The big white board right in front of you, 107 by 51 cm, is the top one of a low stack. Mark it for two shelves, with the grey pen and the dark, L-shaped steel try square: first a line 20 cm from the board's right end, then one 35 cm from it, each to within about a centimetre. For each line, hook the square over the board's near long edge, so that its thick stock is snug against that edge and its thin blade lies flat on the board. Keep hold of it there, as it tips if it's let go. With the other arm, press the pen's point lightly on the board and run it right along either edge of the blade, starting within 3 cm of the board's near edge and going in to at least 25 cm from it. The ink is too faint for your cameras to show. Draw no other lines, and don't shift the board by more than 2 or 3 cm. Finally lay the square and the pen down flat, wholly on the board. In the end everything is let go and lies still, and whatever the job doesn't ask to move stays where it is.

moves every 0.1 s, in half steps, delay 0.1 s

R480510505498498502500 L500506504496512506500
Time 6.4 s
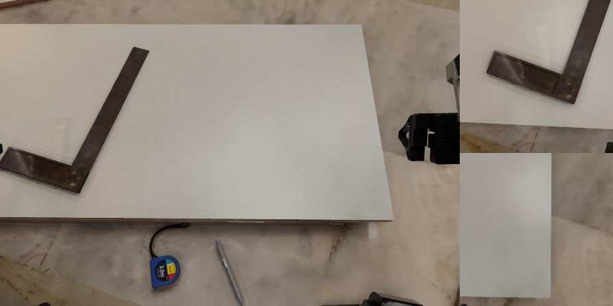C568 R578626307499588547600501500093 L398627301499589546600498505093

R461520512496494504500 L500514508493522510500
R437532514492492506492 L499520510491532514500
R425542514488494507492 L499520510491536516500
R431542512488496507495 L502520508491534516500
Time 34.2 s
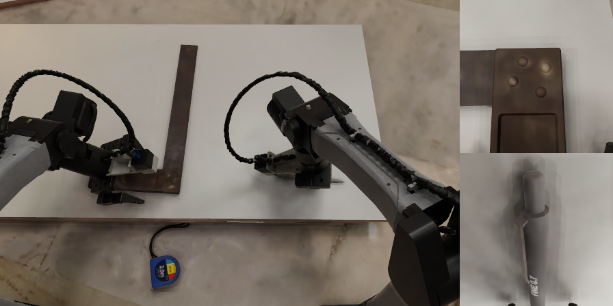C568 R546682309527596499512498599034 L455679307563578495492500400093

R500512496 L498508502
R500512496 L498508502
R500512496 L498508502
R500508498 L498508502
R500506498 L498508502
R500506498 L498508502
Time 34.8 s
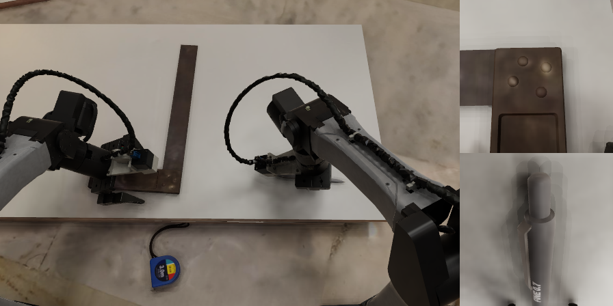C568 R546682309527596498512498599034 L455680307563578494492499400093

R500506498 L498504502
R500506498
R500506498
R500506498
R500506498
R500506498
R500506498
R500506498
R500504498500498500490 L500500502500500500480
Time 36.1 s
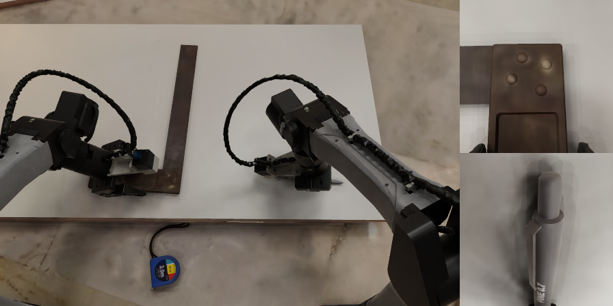C568 R546682308528596498511499599009 L455680307562578494493499400050

R500504504500498502493 L500498500500500500460
R500504504500498502493 L500498500500500498460
R500504504500500502493 L500498500500500498460
R500504504
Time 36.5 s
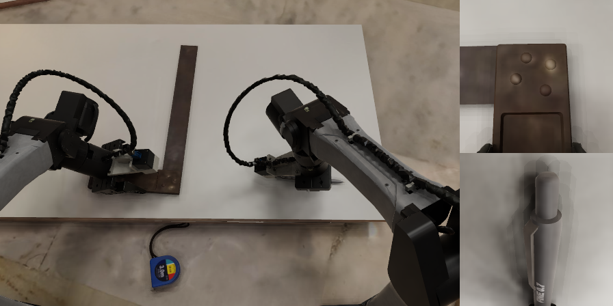C568 R546682308528596498511499599009 L455680307562578494493499400050

R500504504
R500504504
R500504502
R500504502
R498504502
R498504502
R498504502
R498504502
R498504502
R498504502
R498504502
R498504502
R498484502502500502493 L502480500502500500490
R498466502504498502493 L504460500504500500490
R498424500508500504493 L523436491508500498490
R498384500512500509493 L543412482512498499490
R503368486507506520493 L566414474512496499490
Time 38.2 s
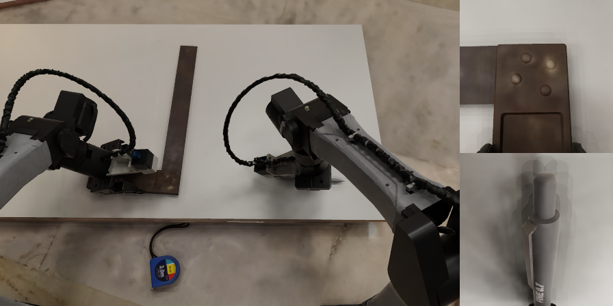C568 R545678309527596500510497599009 L455679306561579494493498400050

R510370465500510530492 L586424471514498495490
R519408447488512531493 L596442475516496493490
R517440443482510529492 L593458481516492493490
R509460446482508529493 L593462487517490491490
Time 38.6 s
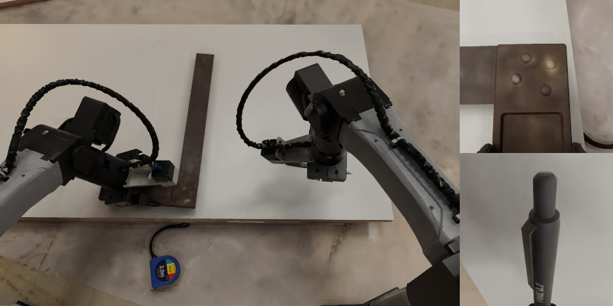C568 R547665307512599499517499599009 L467675296559580490491494401050

R502466458489506523493 L574456506521490489490
R504470458489506525492 L576452506521490487490
R505476454489506525492 L582452501521490487490
R507480452486508529492 L595452493521490487490
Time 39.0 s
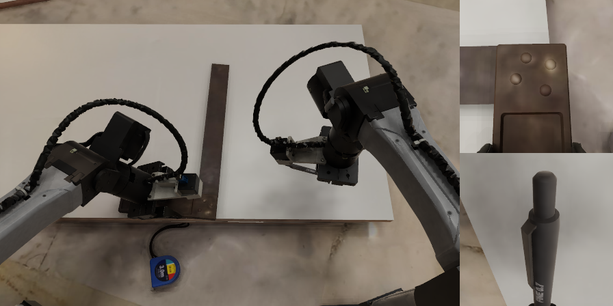C568 R548665303500600492520508598009 L477676292558581492493495400050

R504478458489506523492 L582450497519492487490
R498474464493506526492 L584450499519492485490
R492472465496506528493 L588450499519490485490
R492470465498510532492 L600450496519488485490
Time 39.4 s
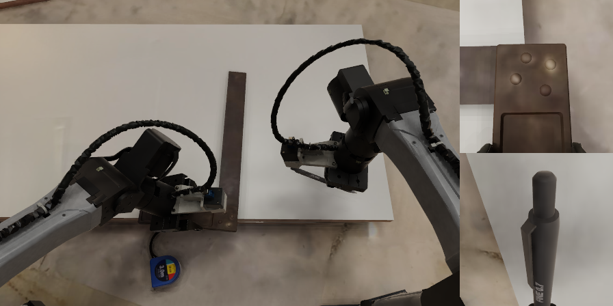C568 R549666300489598487523516596009 L487676287557582492494495400050

R492470471501508526493 L590450501519490483490
R489468477500508528492 L596450504519490481490
R487470479502508530492 L602448508519488481490
R489470479502510534493 L614448505517488481490
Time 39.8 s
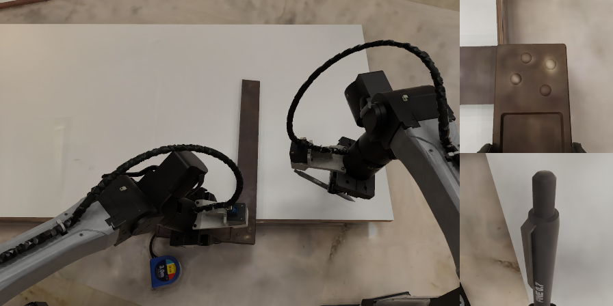C568 R549665297476596486525520595009 L496677281555583494494496400050

R489470481502508526492 L604444506517490479490
R487468483504510530493 L604448502513490479490
R485468483504512534492 L606456500511490479490
R489468483504512534492 L608460498511490479490
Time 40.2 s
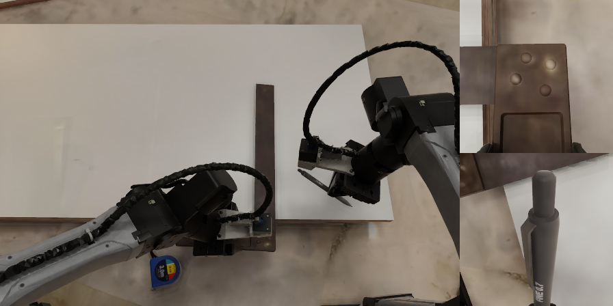C568 R548664295463592487528525593009 L506678277555584496496498400050

R485464485506514540492 L590480499505492478490
R481462485507516546492 L566496504501490480490
R481460485507520550492 L547502511499490482490
R481456489509520553492 L538508506497492484490
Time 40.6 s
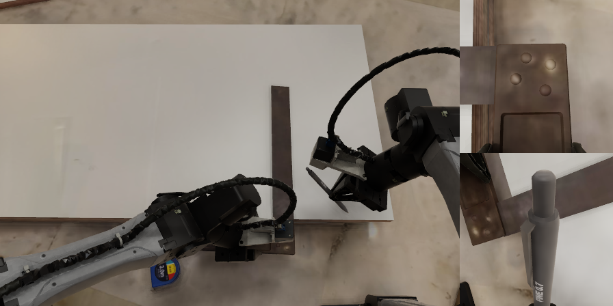C568 R548664293446583491532530590009 L515681277558582498496500400050

R478454493511520555493 L528502502497494486490
R478452493513520555492 L520500497497494490490
R478450495513522555492 L516498495496496494490
R480448499515522555492 L514496495496496496490
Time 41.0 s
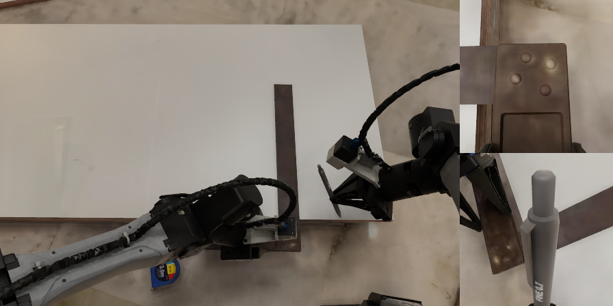C568 R548662292427568500535537586009 L517682277561579499497500400050

R488444505519526551492 L514496495496496496490
R493442512521528549492 L512496495496496496490
R499442516525530546492 L512496495496496496490
R501444516525530546492 L512496495496496496490
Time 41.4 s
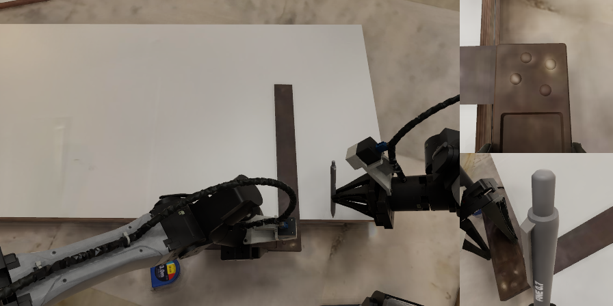C568 R548660292416552513538540583009 L517682278561579499497500400050

R497456516526530542492 L512496495496496496490
R493466518526528540492 L512496495496496496490
R489474515520520527492 L510496497496496496490
R493476516515514519492 L508496496496496498490
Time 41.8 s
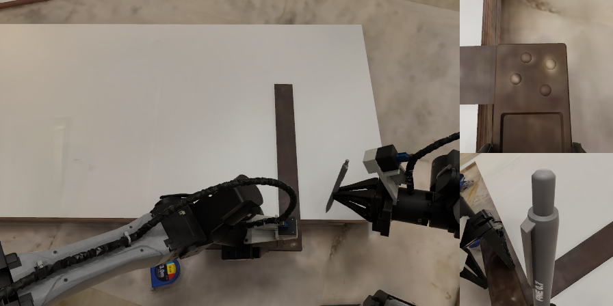C568 R547660293411533530542540582009 L517682278562579499498500400050

R495476516509508513492 L506496496
R493482510505506510492 L504496496
R492486506504504508492 L504496494
R490486501504502506492 L504496494
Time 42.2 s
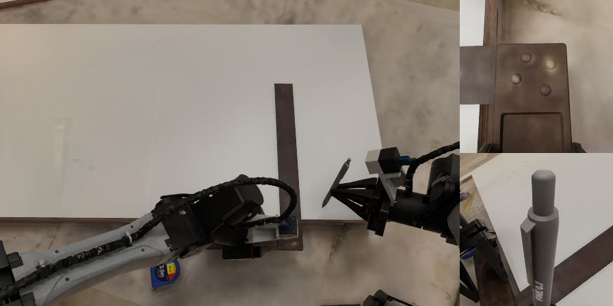C568 R547661295411530534544538581009 L517682278562579499498500400050

R492482502504502506492 L504496494
R492478502502500506492 L504496494
R494476500502500506492 L504496494
R494474500502500506493 L504496496
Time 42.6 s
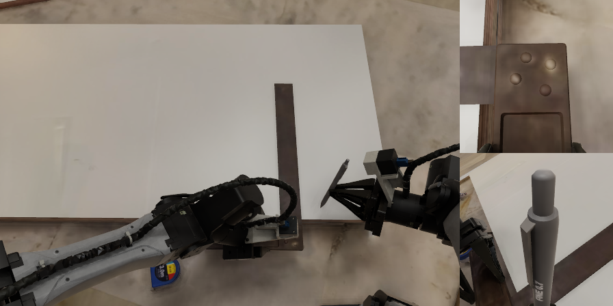C568 R547662295411530535545538581009 L518682278562578499498500400050

R494474500502500506492 L502496496
R494474498502500506492 L502496496
R494474500502500506493 L502496496
R492474498502500506492 L500496498
R492474498502500506492 L500496498
R492474498502500506493 L500496498
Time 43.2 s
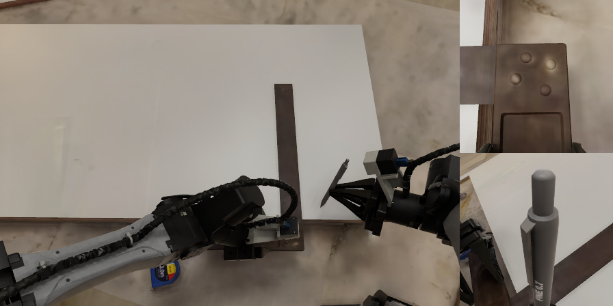C568 R547662295411530535545538581009 L518682278562578499498500400050

R492474498502500506492 L500496498
R492474498502500506492 L500496498
R492474496502500506492 L500496498
R486480495502500506492 L496494506498498500490
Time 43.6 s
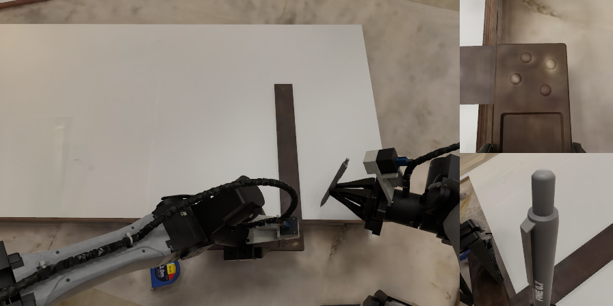C568 R547662296411530535545538581009 L518682278562578499498500400050

R478486497502500506493 L489492513
R472492496502500506492 L485490521500496500490
R472492502502500506492 L483488525
R476492507502502506492 L476488537500492500490
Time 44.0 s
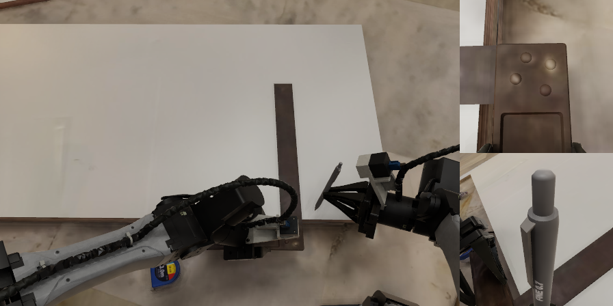C568 R544664294411530534544538581009 L518682278562578499499500400050

R475492509504502506492 L473488547500490502490
R479492509504502504492 L475492547506488502490
R481492511 L475496553510484503490
R489494513 L475502551510484501490
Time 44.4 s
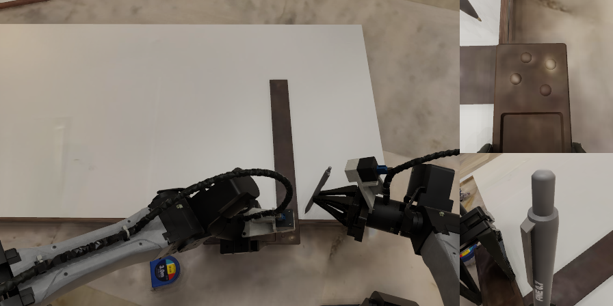C568 R539667293410528533543540581009 L516682281562579500499500400050

R493496512 L475504551510484501490
R497496512 L480504541506488500490
R497496510 L482502533504492500490
R498496508 L484502527500494500490
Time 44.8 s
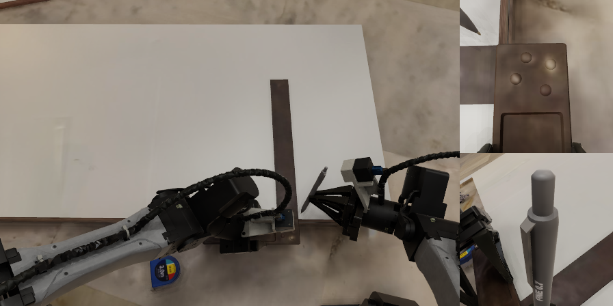C568 R539668294410527534543540581009 L516682281562578500499500400050

R498494506 L486502527
R500492506 L489502521500496500490
R500490504 L491502516
R498490504 L493502510498498500490
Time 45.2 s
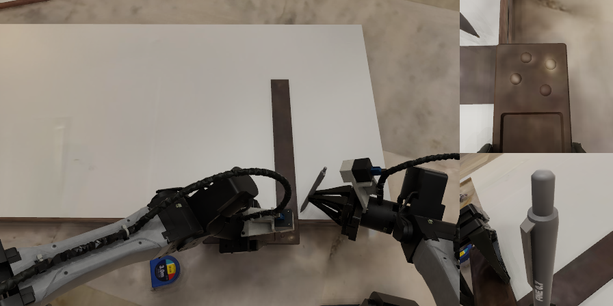C568 R538669294410527535543539581009 L516682281562578499499500400050

R498488504 L494502508
R498488504 L494502508
R498488504 L494502508
R498488502 L494502508
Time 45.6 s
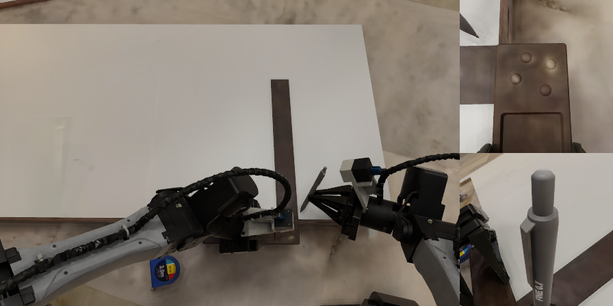C568 R539669295410527535543539581009 L516682281562578499499500400050

R498488502 L494502508
R500488502 L494502508
R500488502 L494502508
R500488502 L494502508
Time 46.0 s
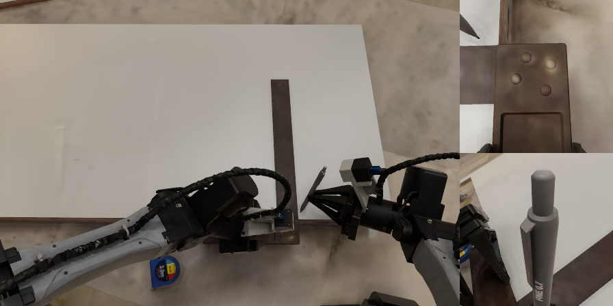C568 R538669295410527535543540581009 L516682281562578499498500400050

R500488502 L496502508
R500488502 L496502506
R500488502 L496502506
R500488504 L496502506
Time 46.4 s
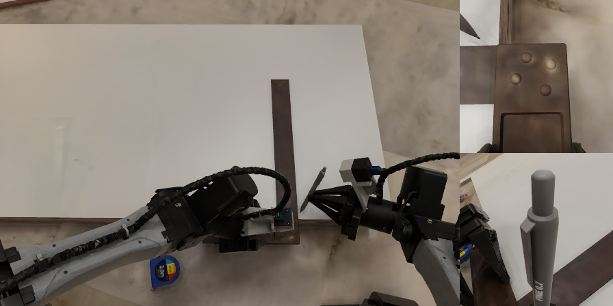C568 R538669294410527535543540581009 L516682281563578499498500400050

R500490504 L496502506
R500492504 L496502506
R500492504 L496502506
R500492504 L496502506
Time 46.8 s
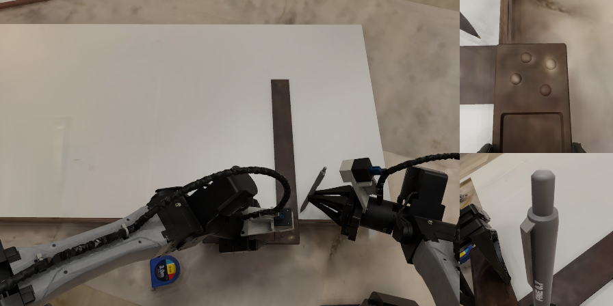C568 R538669294410527535543540581009 L516682281563578498498499400050

R500492504 L496502506
R500492504 L496502506
R500492504 L496504506
R500492504 L496502506
R500492504 L496504506
R500492504 L496504506
R502494504 L496502506
R502496504 L496504506
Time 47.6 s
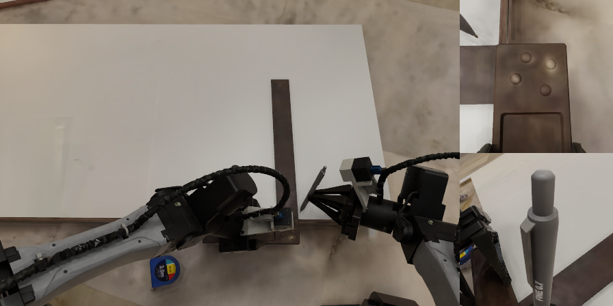C568 R538668295410527535543539581009 L516682281563578498498499400050

R502498504 L496504506
R502498502 L496504506
L496504506
L496504506
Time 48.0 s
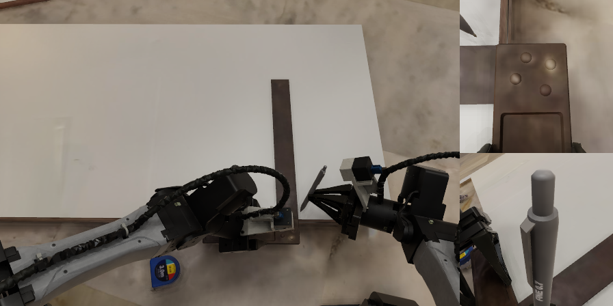C568 R538668295410527535543540581009 L516682281563578498498499400050

L496504506
L496504506
R508502500 L496502504
R516504497 L498500504500498500490
R508516494 L498500504
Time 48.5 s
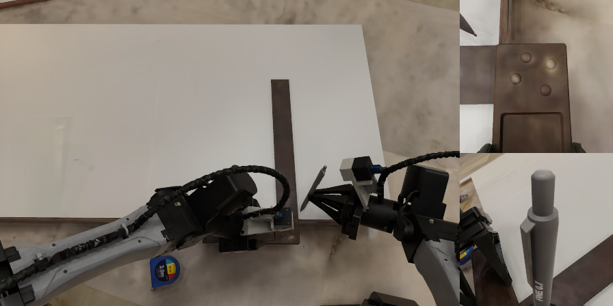C568 R538668295410528535543539581008 L516682281563578498498499400050

R500526492 L498500504
R492532492 L498500504
R494538492 L498500504
R490528497 L498500504
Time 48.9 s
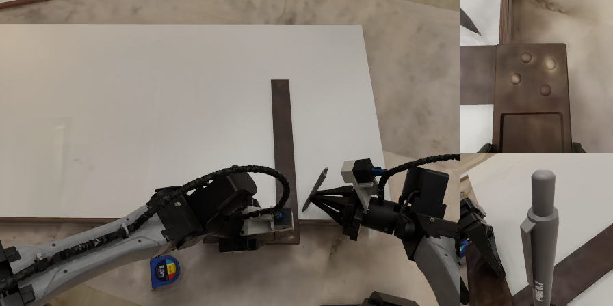C568 R539671295410527535544538582009 L516682281563578498498499400050

R486522499 L498500504
R489524517 L498502504
R494524536494504498493 L498502504
R499524552492504498493 L498500504
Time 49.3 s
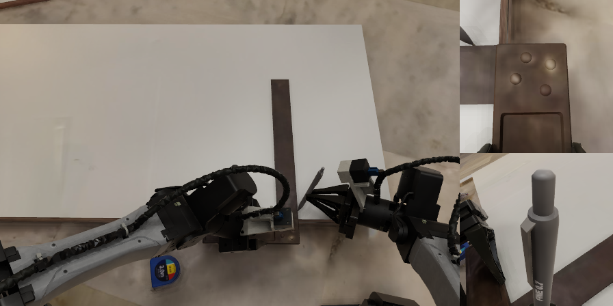C568 R538671297409524534541538583009 L516682281563578498498498400050

R498520562496504496492 L498500504
R500520568498504492492 L500500504
R500522568501506490492
R502522570501506490492 L500500504
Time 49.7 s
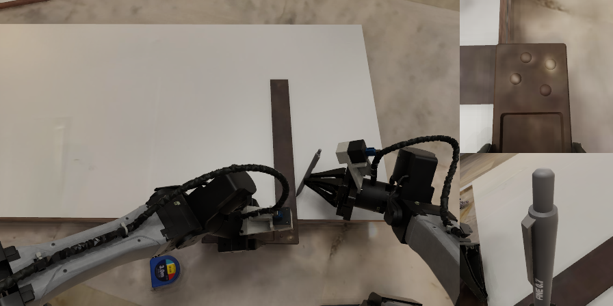C568 R537671306408523532539540583009 L515682281563578497498498400050

R502522570498506492492 L502500504
R502522570498506492492 L502500504
R502522570498508492493 L502500504
R502524568498508492493 L502500504
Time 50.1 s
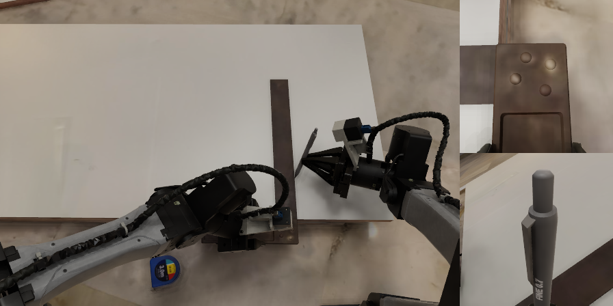C568 R537670317408523532539540583009 L515682281563578497498498400050

R502524568498508492493 L502500504
R502524570498506492493 L502500504
R502524568496506492493 L502498504
R502524568496506494493 L502498504
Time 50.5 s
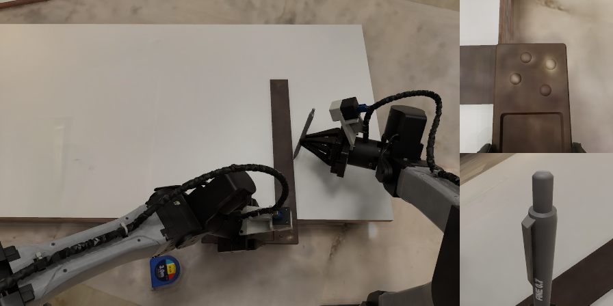C568 R537670328409524533540538583009 L515682281563578497498498400050

R502526564496506494493 L502500504
R502526564494506496493 L502498504
R500526564494504496493 L502498504
R500526564494504496493 L502498504
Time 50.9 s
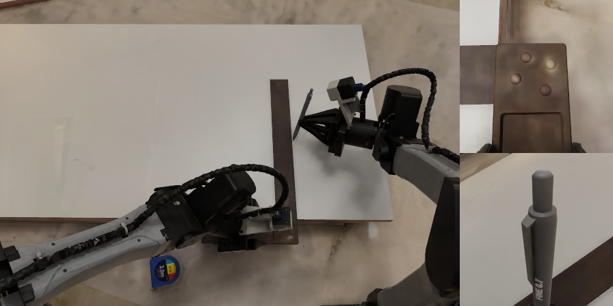C568 R537670337409524534541538583009 L515682281563578497498498400050

R500526562494504496493 L502498504
R499526560494504496493 L502498504
R499526558492504498493 L502498504
R499526560492504498493 L502498504
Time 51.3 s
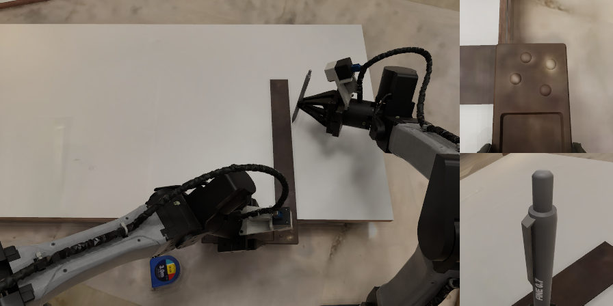C568 R537670349410525535542536583009 L515682281563578497498498400050

R499526560492502498493 L502498504
R499526560492502500493
R497526558490502499493
R496510536490502499493
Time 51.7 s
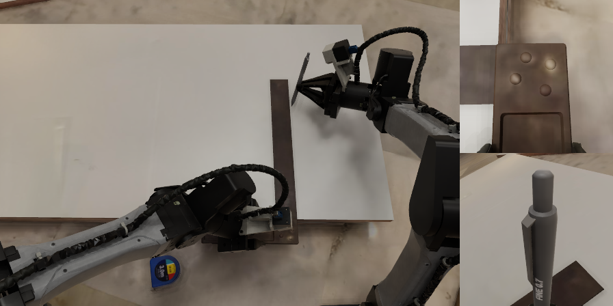C568 R537670360410525535542535583009 L515682281563578497498498400050

R497492516490502499493
R498464500490502499493
R500438498494502500493
R500432498
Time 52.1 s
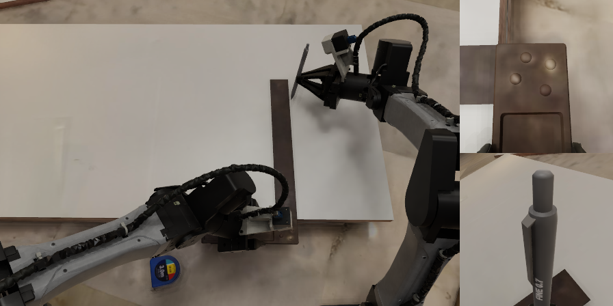C568 R537668362410527535543539581009 L515682281563578497498498400050

R502412494
R503404488
R505418488
R510436467
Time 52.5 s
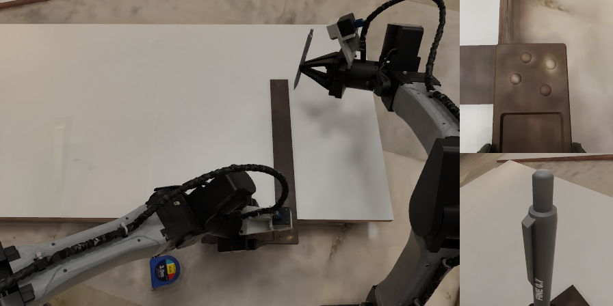C568 R537655362410527535543538582009 L515682281563578497498498400050

R515458453
R515472445
R517482449
R519490455 L504498498
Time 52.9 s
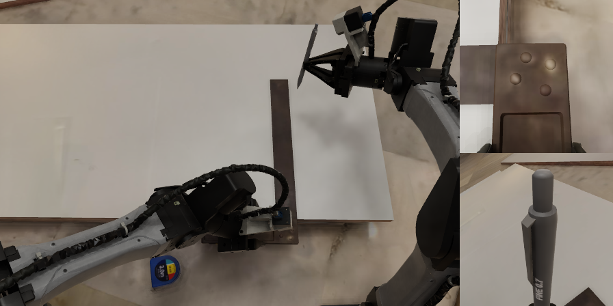C568 R538650356410527535543539581009 L515682281563578497498498400050

R514494461 L504498494
R510496463 L507498490502500502490
R508492466 L507498488
R510492469 L507498486
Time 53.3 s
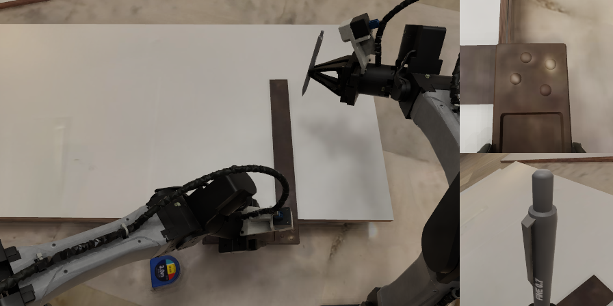C568 R539649351411528535544540580009 L516682281563578498499498400050

R510490471 L507496484
R510492471 L507496482
R507492474 L505496482502506504490
R505494480 L505496482502506502490
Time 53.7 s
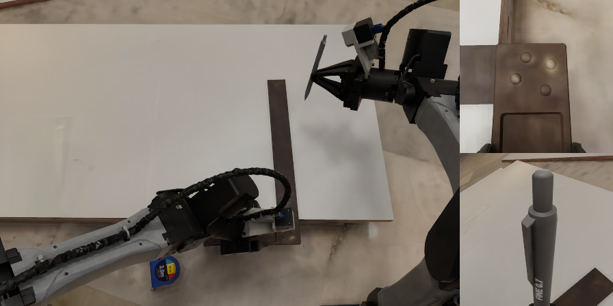C568 R540649349411528535544539581009 L516682280563578499501498400050

R505494484 L503496482502508502490
R505496486 L503496484502508502490
R505496486 L503496484502508502490
R505494486 L503496484502508502490
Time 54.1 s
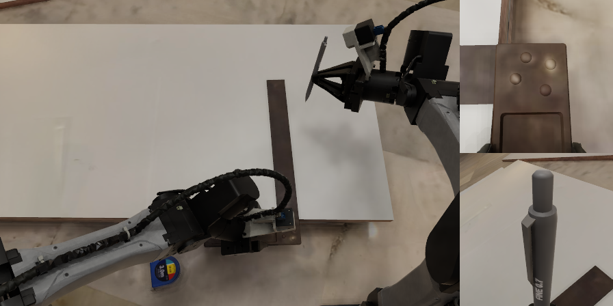C568 R541649348411528535544539581009 L516682280563578500502498400050

R503494486 L503496484502508502490
R503494488 L503496484502508502490
R503494488 L503496484502508502490
R505494488 L503496484502508502490
R505494488 L503496484502508502490
R503494488 L503496486502508502490
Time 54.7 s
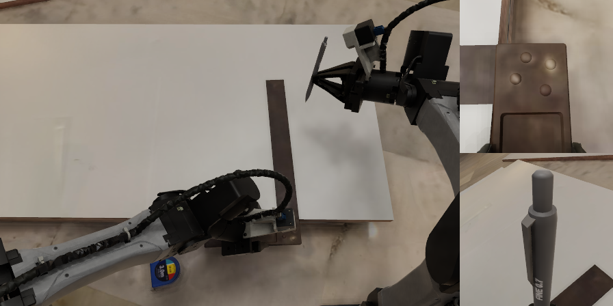C568 R541649348411528535544539581009 L517682280562578500503498400050

R503494488 L501496486502510502490
R505494488 L501496486502510502490
R505494488 L501496486502510502490
R503494488 L501496486502510502490
R505494488 L501496486502510502490
R505494488 L501496486502510502490
R505494488 L501496488502510500490
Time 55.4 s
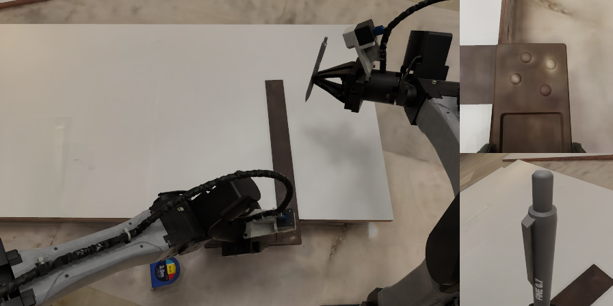C568 R541649348411528535544539581009 L517682280562579500503498400050

R503494488 L501496490502510500490
R503494488 L500498492502508500490
R503494490 L501496490502508500490
R502494492 L503498490502508500490
